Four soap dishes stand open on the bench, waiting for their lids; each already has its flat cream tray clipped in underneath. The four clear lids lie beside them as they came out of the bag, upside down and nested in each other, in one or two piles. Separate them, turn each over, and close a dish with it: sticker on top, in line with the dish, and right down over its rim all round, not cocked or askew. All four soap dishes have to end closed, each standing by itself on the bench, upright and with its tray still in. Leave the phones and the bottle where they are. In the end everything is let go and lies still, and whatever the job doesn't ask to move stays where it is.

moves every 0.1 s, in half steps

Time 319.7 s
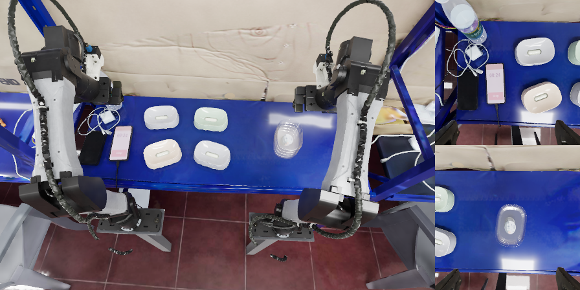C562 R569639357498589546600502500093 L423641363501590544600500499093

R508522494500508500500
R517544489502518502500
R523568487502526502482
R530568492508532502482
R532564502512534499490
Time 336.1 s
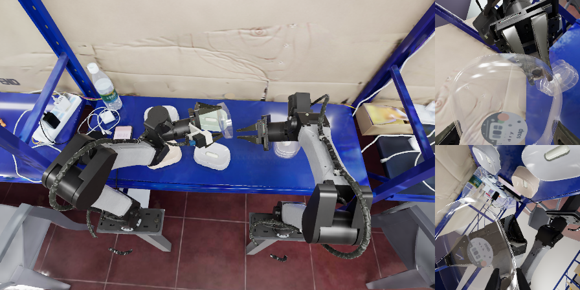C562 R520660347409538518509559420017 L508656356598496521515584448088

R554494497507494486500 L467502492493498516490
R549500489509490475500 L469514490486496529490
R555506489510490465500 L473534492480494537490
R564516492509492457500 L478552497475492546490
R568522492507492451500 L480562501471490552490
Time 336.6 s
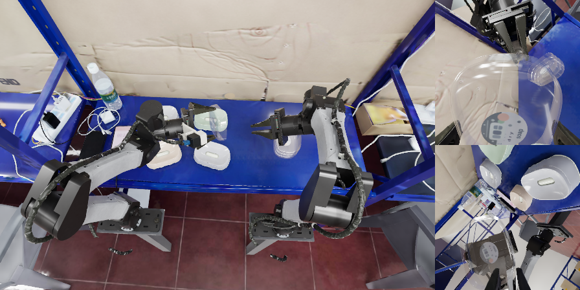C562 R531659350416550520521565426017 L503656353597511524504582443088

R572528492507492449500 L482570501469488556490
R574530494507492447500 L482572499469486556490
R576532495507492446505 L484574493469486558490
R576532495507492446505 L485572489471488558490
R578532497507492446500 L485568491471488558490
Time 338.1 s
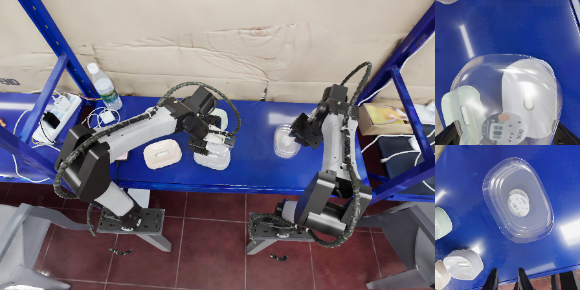C562 R568677353482593533576534445021 L502684353539591515465530411088

R573540514517498443500 L477548485473486554490
R559526513515498455500 L475536483478490541490
R551522515514500459500 L475530483480490537490
R541516514514500463500 L475524483482492533490
R535520510512500465500 L481522487482494531490
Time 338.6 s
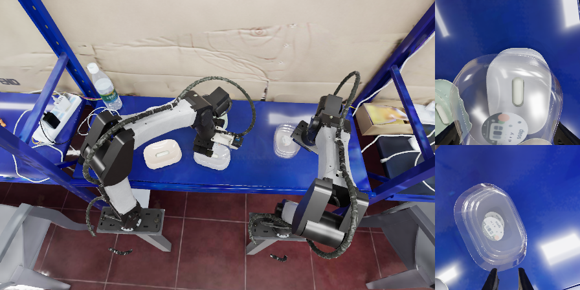C562 R575685354502592539583520448021 L501690353519598508467514407088

R529516508510500469500 L483522485484494529490
R527506510509500477500 L481516485485496523490
R523504511509500479500 L481514485487498521490
R519504509509500479500 L483512485487498521490
R516512503507500480500 L485514487487498521490
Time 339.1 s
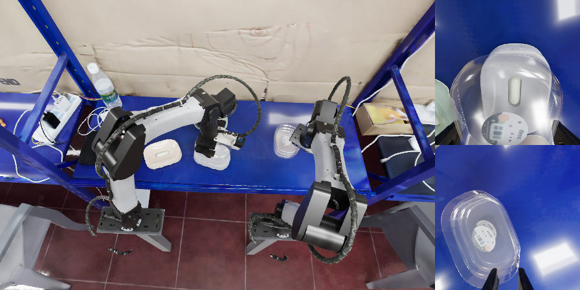C562 R578687355510590542585514449021 L501692353511599504468507405088

R516512501507500478500 L485516487487498523490
R516508503507502480500 L483516485487498521490
R514500505507502484500 L483510485489500517490
R514494505505504488500 L485506485491500515490
R514492505505504490500 L485504485491502513490
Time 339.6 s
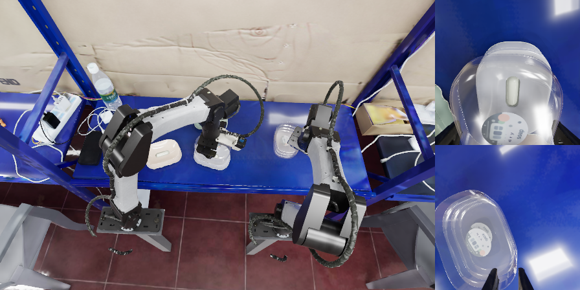C562 R578690355515588544586510451021 L500693353505600502470503405088

R512494501504502492500 L487504487491502511490
R510494501504502492500 L487506487491502511490
R508496500502502494500 L489506487492502508490
R506500498 L491502490494502506490
L494500494
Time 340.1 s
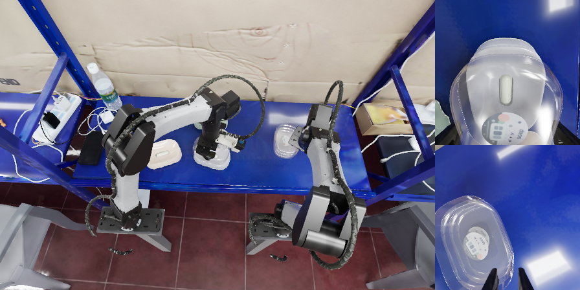C562 R580689355519587545586508450021 L499694351501600498470498405088

hold
hold
hold
hold
R498516502 L504506502502502500490
R498532502500498498500 L508514504504502500490
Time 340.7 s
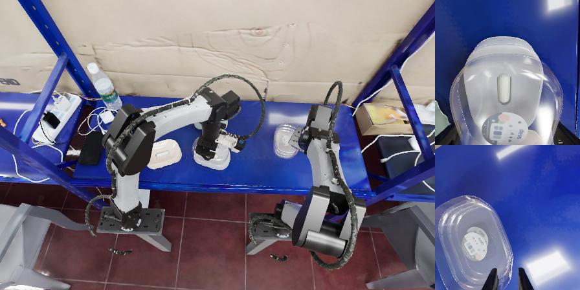C562 R580690355519587545586507450021 L499694351500600498469498405088

R498542502 L508516504
R500540504 L508518504
R503526510 L504516502
R503520510 L500516500
R502518508 L498518498
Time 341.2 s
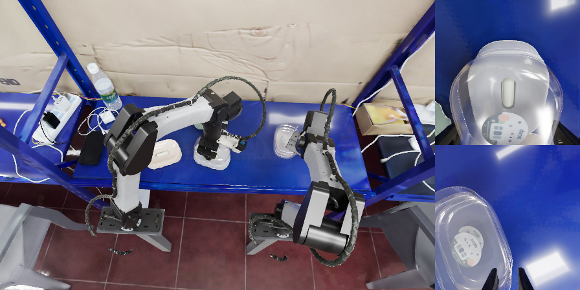C562 R579696355520587546587507450021 L500695352500600499469499405088

R500518504 L498518496
R500516504 L498518498
R500512504 L500518498
R500508502 L498518498
R500508500 L498518496
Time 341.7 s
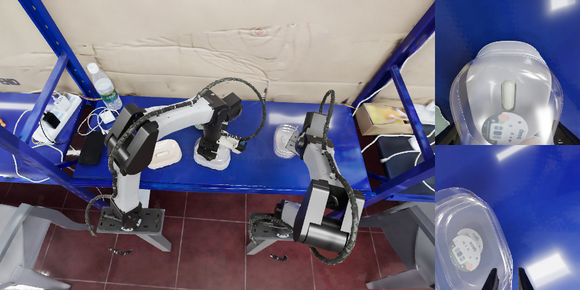C562 R580697355520586547587507450021 L500696352500600499469499405088

R500510500 L498516496
R500510498 L498516496
R500508498 L498516498
R500504498 L498518496
L498520496
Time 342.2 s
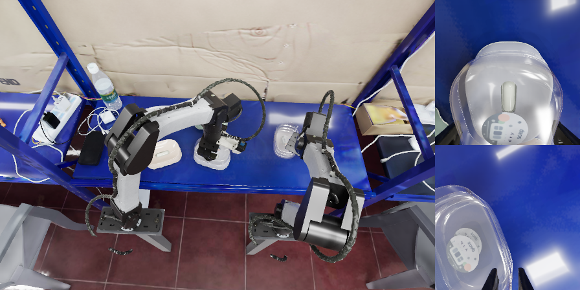C562 R580698355520587546587506450021 L500697352500600499469500405088

L498522496
L498524496
L498520498
L498518498
L500514498
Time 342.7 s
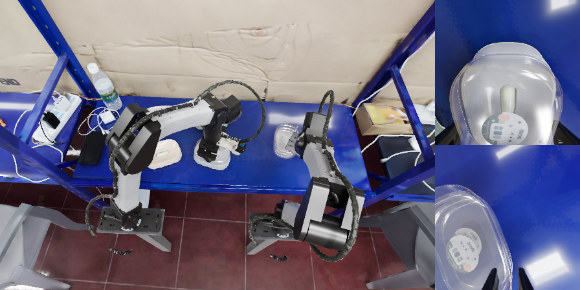C562 R580698355520587545587506450021 L500699352500600499469499405088

L498512496
L498512496
L498512496
L498508496
L500506498
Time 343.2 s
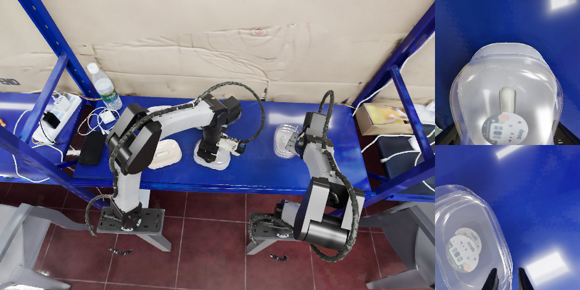C562 R580698355520587545587506450021 L500700351500600499469499405088

L500504498
L498504498
L498504498
L498502498
L498502498
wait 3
L498502498
R500500502502500500490 L498500498500500500514
R500500502502500500490 L500500500500500500506
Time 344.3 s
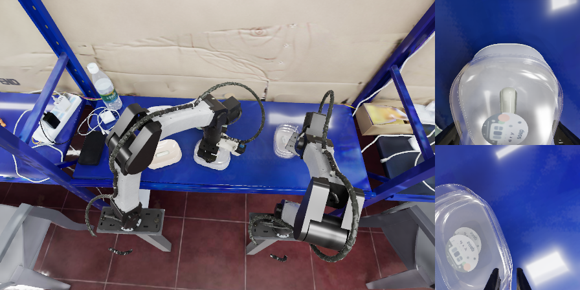C562 R580698355520587545587506450016 L500701351500600499468499405090

R500500502502500500481 L500496500500500500505
R500500502502500500487 L504486504504500498500
L506476506506500496500
L506470508506500494500
R500488502506500500500 L506460508508500492500
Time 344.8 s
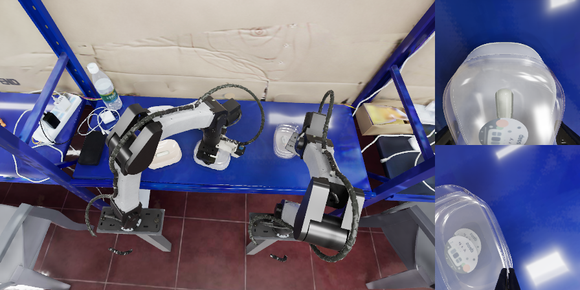C562 R580698355520587545587506450003 L499701351499600499468499405092

R500476504510500497497 L509450510509500489500
R500458506518500497497 L509438510511500485500
R498442506524500495497 L509428510513500483500
R490432505514498505497 L505418510517500479500
R478430503501498516497 L501416510519502475500
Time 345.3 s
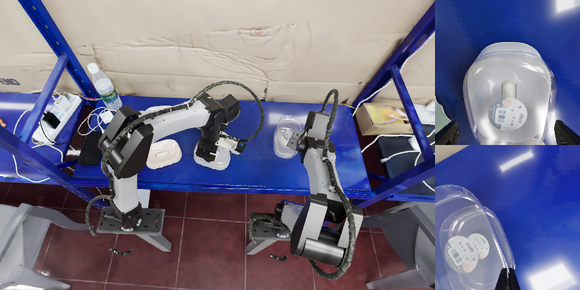C562 R579690356521582553587509452003 L500695351505600504468505405092

R458430506488498529497 L491416515522504469500
R440428510484496537497 L489414519524506465500
R422442503477498545497 L482414529528506458500
R406454496469498552497 L482414535529506454500
R399460492467498554497 L482418537531508452500
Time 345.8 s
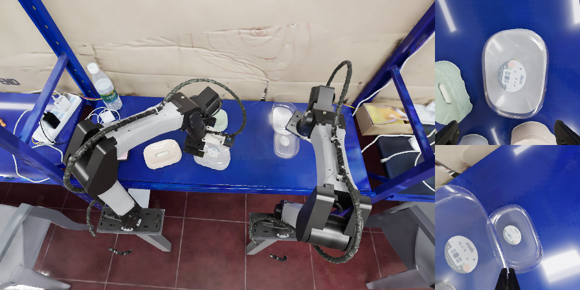C562 R571676361505587549586521453003 L494686352519597515469520407092

R399460490467500554497 L486418537531510452500
R423474483474502542497 L498430532526510460500
R423474485472502542497 L498430532526512460500
R417470487473500544497 L496430532528514458500
R430472494478500537497 L496436528526510462500
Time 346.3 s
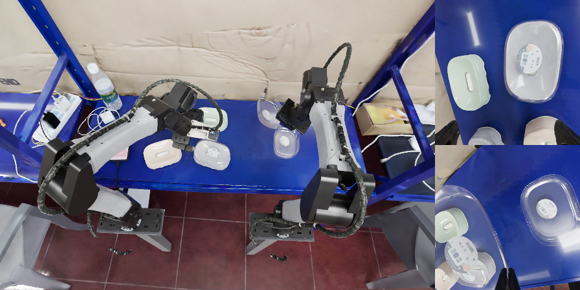C562 R556670363480592535579536451003 L487679357539588526473538411092

R422468495478500539497 L494428530530512460500
R415466493474500542497 L494422532531514456500
R428470494478500535497 L494430530528512462500
R422466497476500539497 L492424531532512460500
R417466493473500544497 L492420531534514458500
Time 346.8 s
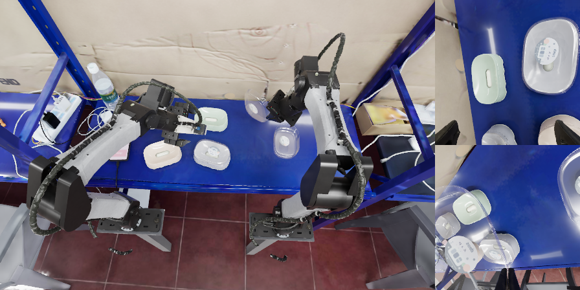C562 R545665365464590526573544448003 L483674361553578533479550416092

R428468494476500537497 L492428527530512464500
R422466495476500539497 L490422531534514462500
R415464491475500544497 L490418531538516460500
R428466494478500537497 L490426527532514464500
R420464497476498539497 L490420529536514462500
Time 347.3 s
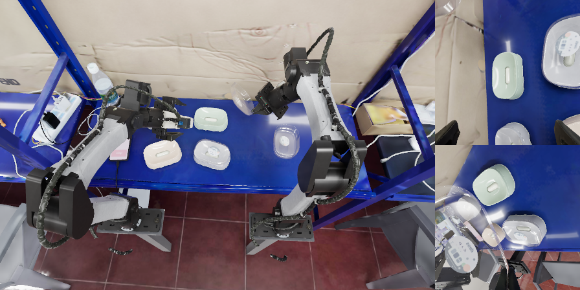C562 R531660367444582515563553444003 L476669366567562541489562423092

R414462497473498544497 L490412531540516460500
R426464496476498537497 L487422525536514466500
R420462495474500540497 L486416529538514466500
R416460495473500544497 L488412531540516464500
R428462494476500537497 L488424527534514468500
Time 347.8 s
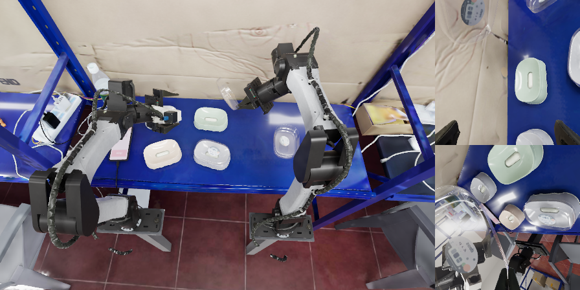C562 R518656369429570506553558438003 L471663372577543547500574432092

R422462499474498542497 L488428531534514466500
R420460503474498542497 L490426531534514464500
R428460504478498539497 L490430529532512468500
R430462502480498537497 L496428528530510470500
R440462500482500535497 L502428528531510474500
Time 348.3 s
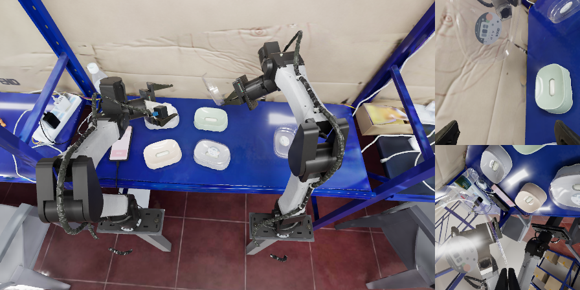C562 R506653370417556498542560433003 L469659378585524548511580441092

R442464499482498533497 L504432528529510476500
R448472497482498529497 L499438524527508478500
R462482496483498521497 L499444516523506485500
R470488496483498519497 L501448510521504487500
R474490494483498517497 L502452508519504489500
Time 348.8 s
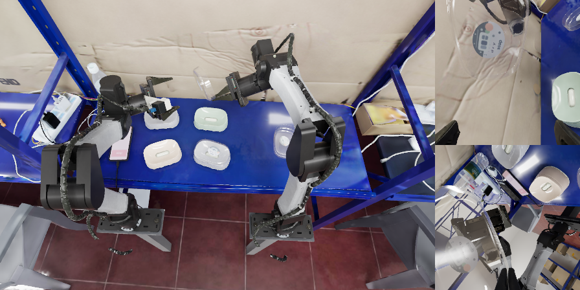C562 R499649371411546497535562430003 L470655382587512548518583447092

R471494492483498517497 L504458508517504489500
R469494490485496517497 L508462508515504489500
R469492490485496517497 L508462508515504489500
R471488490487496517497 L510462507517504491500
R479488491489496515497 L508464506516504493500
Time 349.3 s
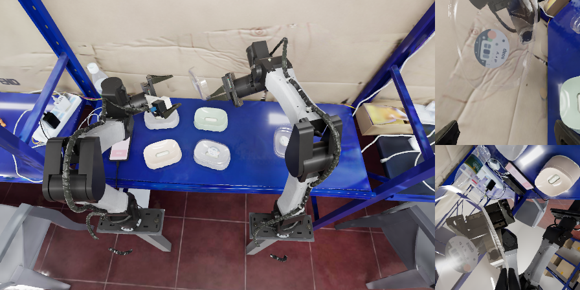C562 R495649371409541495532561428003 L471654384588505547522584450092

R485490491489496513497 L504464504514504495500
R489490491491498511497 L500466502512502495500
R491492488490498509497 L500470500510502497500
R491494488492496506497 L500472500510502497500
R493488488492496506497 L500474500508502498500
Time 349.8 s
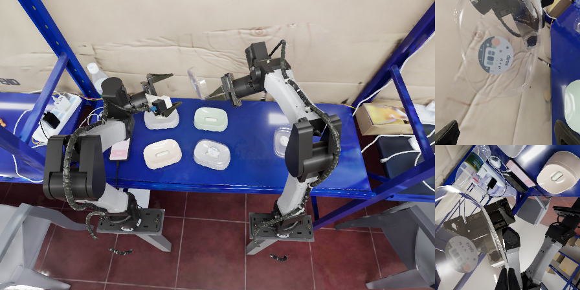C562 R494649371408539494530561426003 L471653384588503547523584452092

R493490488494496506497 L500476500508502498500
R496492492496498504497 L500480500506502500500
R498494494 L500484502
R500498496 L500486502
L500488502
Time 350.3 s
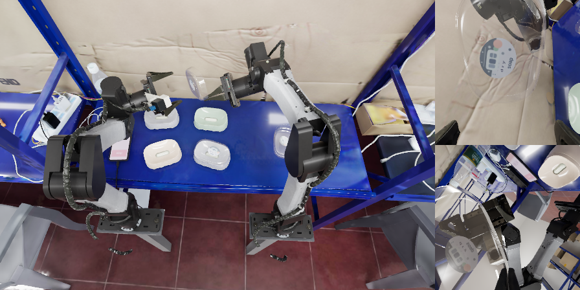C562 R493648369407536492530560426003 L472651384589501546523585453092

L498492502
hold
hold
hold
hold
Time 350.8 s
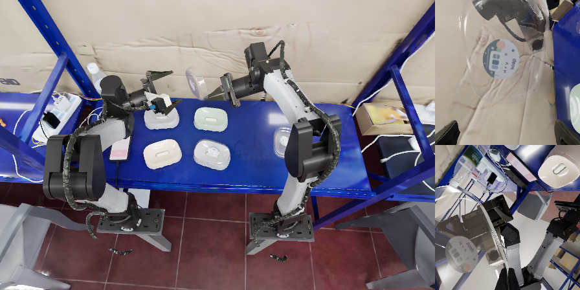C562 R493648369407536492530560425003 L472650384589501546523585453092

hold
hold
hold
hold
hold
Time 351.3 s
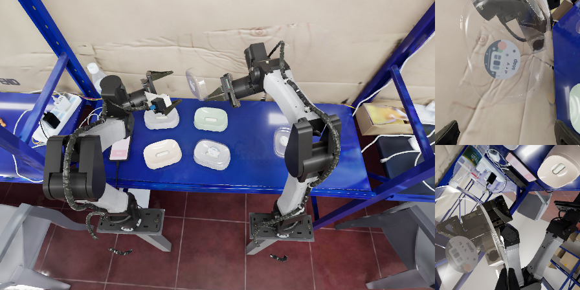C562 R493648369407536492530559425003 L472650384589501546523586454092

hold
hold
hold
hold
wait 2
L513504515502500494500
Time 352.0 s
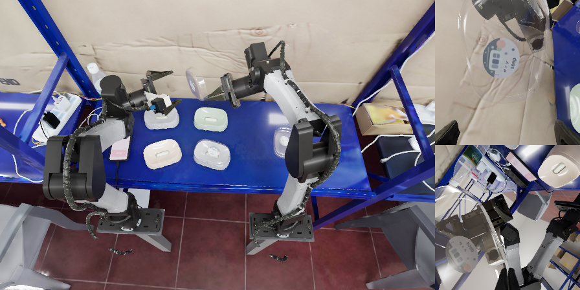C562 R493648369407536492530560426003 L472650384589501546523586454092

L524508529503498490500
L532512538501498490500
L535512542500496492500
L532498534500494496500
L532492528502492496500
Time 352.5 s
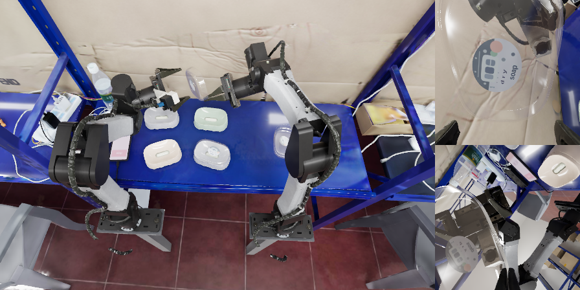C562 R493648369407536492530560426003 L479650388590497544524586456092

L529492510498492498500
L522496499494492498500
L517492487494492498500
L515484475496492498500
L512488473496494498500
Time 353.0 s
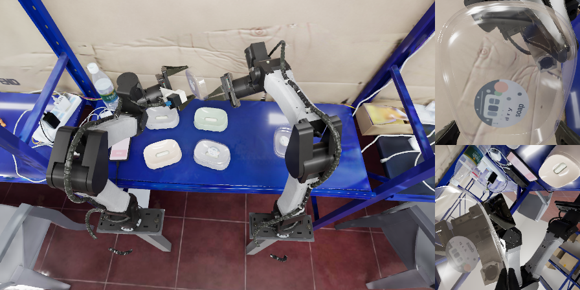C562 R493647369407536492530561426003 L484646386590497544525587456092

L509494477494494498500
R500504502 L505502486494494498500
R500506502 L503504488494494498500
R500506502 L502508492496494498500
R500504502 L503504488496494500500
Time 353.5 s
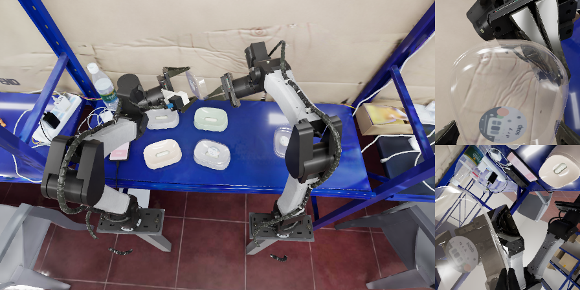C562 R493647369407536492530561426003 L486644382590497544525586456093

L505502486496494500500
L503502488496494500500
L500506494498494498500
L498510500498494498500
L498510502
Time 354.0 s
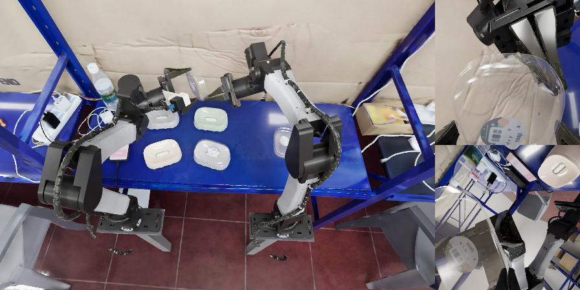C562 R493647369407536492530560426003 L487643380589497545525586455093

L496508502
L496508502
L496508502
L498504502
R498496502
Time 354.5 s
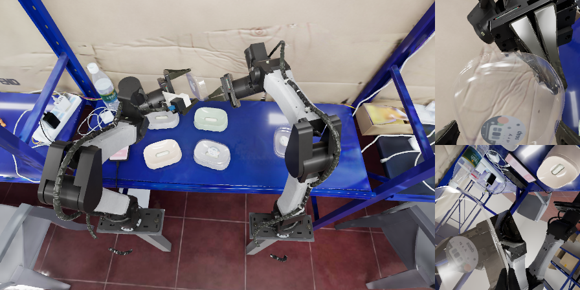C562 R493648369407537492530559425003 L486644381588497547526586456093

R498496500
hold
hold
hold
L500502498500502500483
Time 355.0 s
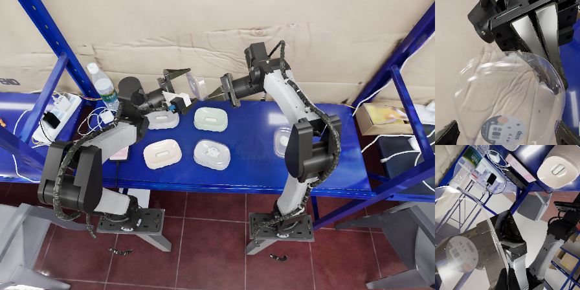C562 R493648369407537492530559425003 L486644381588497547527586456093

L500502498500502500483
L500500498500502500489
L500500498500502500490
L500500498500502500490
R500498498500500500516
R500498498500500500516
R500498498500500500513
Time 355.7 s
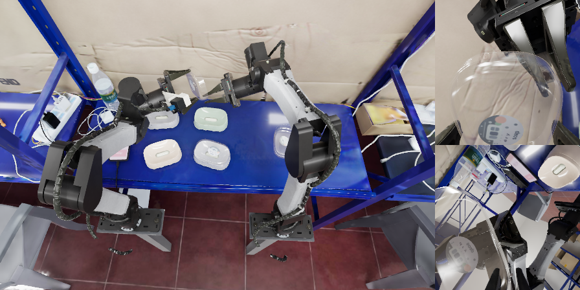C562 R493648369407536492530560425017 L486644381588497547527585456087

hold
hold
hold
R508498504 L496502498
R514498507 L492502496
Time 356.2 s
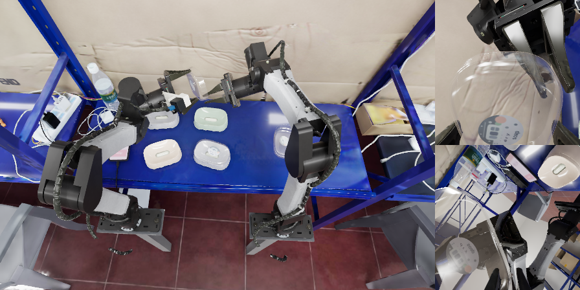C562 R493648369407537492530559425018 L487644380589497546527585455087

R533498516 L483502491
R548496525 L473502488
R562506528506496494500 L461502484494496506490
R567516520509492489500 L457504483487494513490
R566526500515486481500 L453516485479492521490
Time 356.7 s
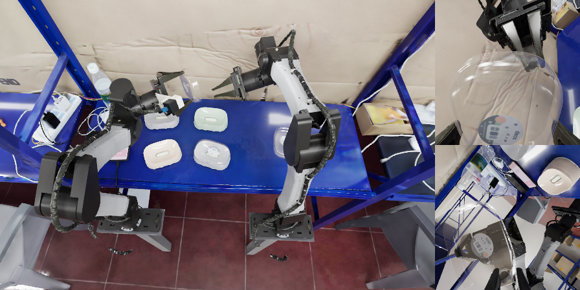C562 R500646374408538493531562428018 L482643378588498548526585455087

R567538488518484473500 L449530491471490526490
R571546482524482467500 L448544503464488532490
R575552480528480462500 L448552507460486534490
R577556481530478460500 L450560509458486537490
R579554481532478458500 L448568509456486539490
